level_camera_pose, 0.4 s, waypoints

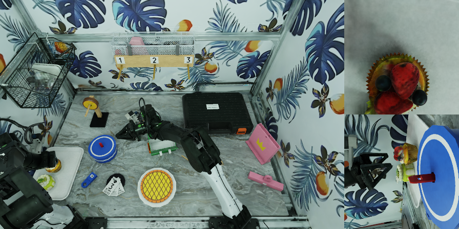R -249 774 492, -95 22 -21, 22 97 5, 12. L -554 797 367, -6 94 33, 98 0 20, 82. Camera 898, 0 78 63, 100 0 0
R438694373405522479522597505012 L362699342494594533598500520082

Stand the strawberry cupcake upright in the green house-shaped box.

R438694373404521480521598505012 L359707346494593536599502512082
